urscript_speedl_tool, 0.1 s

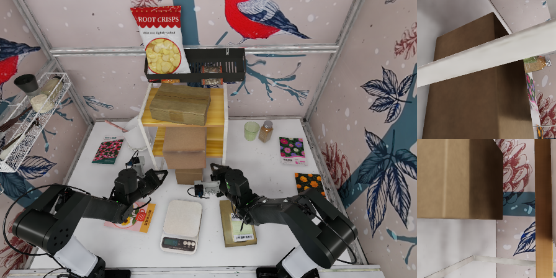R 10 743 472, -49 34 81, 0 -92 38, 46. L -182 774 485, 57 33 76, 52 -85 -2, 0. Camera 876, -1 76 65, 100 1 0

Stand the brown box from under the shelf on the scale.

speedl(in_tool([-0.001, -0.006, -0.001, 0.00, 0.00, 0.00]), a=5) # right
rq_move(127) # right
speedl(in_tool([-0.008, 0.000, 0.003, 0.00, 0.00, 0.00]), a=5) # left
rq_move(255) # left
